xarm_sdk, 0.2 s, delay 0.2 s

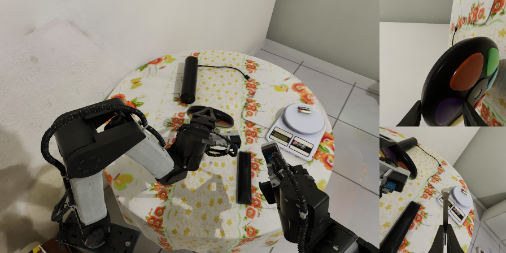R 241 -138 189, 94 17 -30, 30 -82 49, 5. L 382 65 130, 99 -5 -15, -15 0 -99, 53. Camera -113 -15 712, 60 17 -78, 27 -96 0
right.set_servo_cartesian([241.4, -138.1, 188.8, 121.1, -54.8, 73.9])
right.set_gripper_position(41)
left.set_servo_cartesian([381.5, 65.5, 129.6, -98.4, -0.5, -92.9])
left.set_gripper_position(482)

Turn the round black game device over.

right.set_servo_cartesian([241.4, -138.0, 189.1, 121.1, -55.0, 74.0])
right.set_gripper_position(0)
left.set_servo_cartesian([377.7, 77.9, 121.6, -98.1, 0.1, -89.7])
left.set_gripper_position(345)
